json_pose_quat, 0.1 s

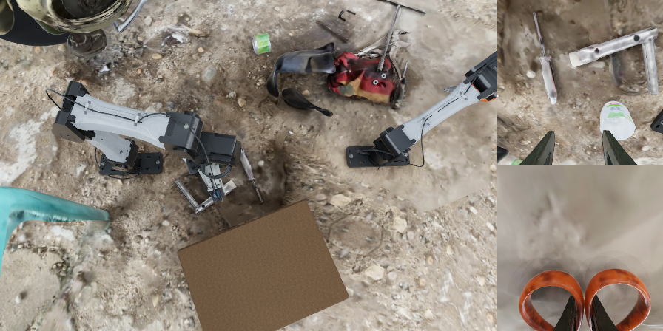R 230 -793 24, -4 9 -100, -100 -5 3, 16. L -54 114 164, 4 -14 -99, -26 95 -15, 46. Camera -297 23 1026, 26 0 -96, -3 -100 -1
{"right": {"position": [0.230, -0.793, 0.024], "rotation": [0.019, -0.725, 0.687, 0.043], "gripper": 0.016}, "left": {"position": [-0.054, 0.114, 0.164], "rotation": [0.012, -0.135, 0.988, -0.072], "gripper": 0.046}}

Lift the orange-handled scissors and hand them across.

{"right": {"position": [0.238, -0.790, 0.087], "rotation": [0.011, -0.753, 0.657, 0.007], "gripper": 0.000}, "left": {"position": [-0.052, 0.113, 0.171], "rotation": [0.008, -0.138, 0.987, -0.083], "gripper": 0.048}}
